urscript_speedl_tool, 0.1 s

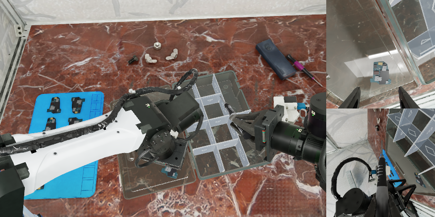R 126 529 236, -74 43 52, 20 88 -44, 13. L -24 653 196, 13 99 2, 94 -12 -31, 53. Camera 726, -5 89 46, 100 6 0

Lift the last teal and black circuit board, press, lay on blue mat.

speedl(in_tool([0.000, 0.000, 0.000, 0.00, 0.00, 0.00]), a=5) # right
rq_move(255) # right
speedl(in_tool([0.016, 0.025, 0.048, -0.10, 0.16, 0.05]), a=5) # left
rq_move(111) # left
